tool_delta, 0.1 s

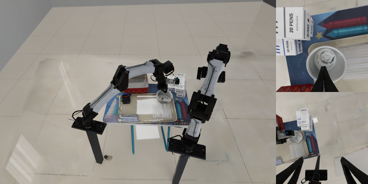R 398 641 796, 14 87 46, 97 -2 -26, 95. L 193 867 943, 33 94 3, -13 8 -99, 3. Camera 953, 0 68 73, 100 0 0

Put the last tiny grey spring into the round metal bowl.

R500500500500500500500 L497492530503497495497
